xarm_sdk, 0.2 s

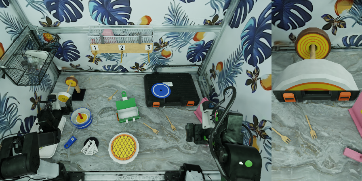R 135 -311 329, 65 0 -76, 0 -100 0, 94. L 390 357 178, 100 -3 -7, -3 -100 0, 77. Camera -127 -58 898, 63 0 -78, -1 -100 0
right.set_servo_cartesian([135.4, -310.8, 329.0, -179.6, -40.6, -0.3])
right.set_gripper_position(850)
left.set_servo_cartesian([389.8, 356.7, 178.1, -178.7, -86.1, -2.7])
left.set_gripper_position(697)

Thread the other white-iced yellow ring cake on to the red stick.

right.set_servo_cartesian([135.2, -310.8, 328.9, -179.6, -40.6, -0.4])
left.set_servo_cartesian([380.0, 349.0, 165.7, -181.0, -70.3, 0.0])
left.set_gripper_position(667)
